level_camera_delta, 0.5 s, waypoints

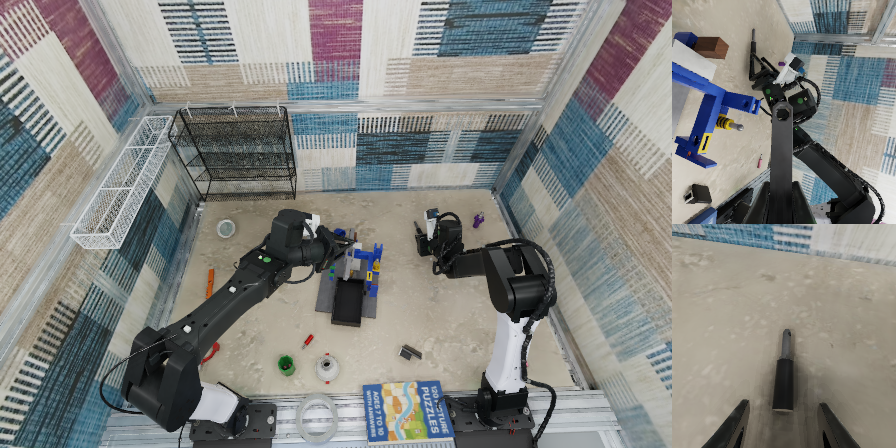R 280 881 636, -15 56 81, 98 0 18, 47. L 18 654 447, 81 40 42, 36 -92 19, 14. Camera 915, -2 79 62, 100 2 0

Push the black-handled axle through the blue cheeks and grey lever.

R497520514497503500499 L500501500500500500486
